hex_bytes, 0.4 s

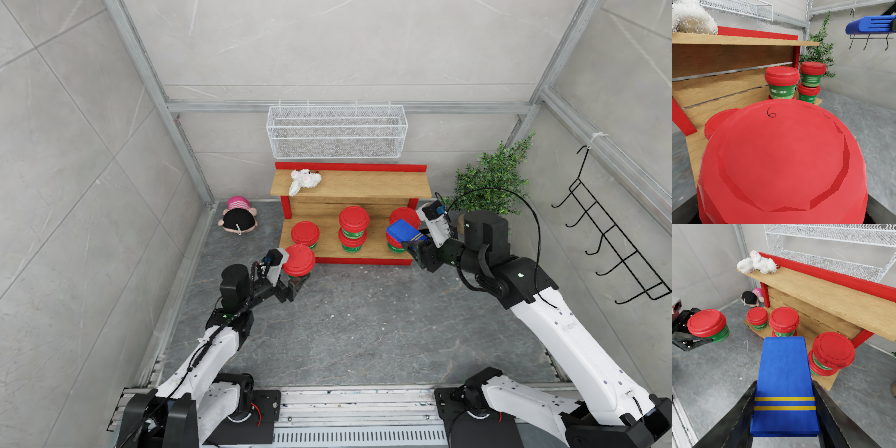R 189 554 417, -57 47 68, 77 1 64, 49. L -103 681 415, 72 17 67, 68 -1 -73, 77. Camera 879, 0 77 64, 100 0 0

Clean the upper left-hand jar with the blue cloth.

90E9039CE6317E88E9ED272B623706A318167AC9F7
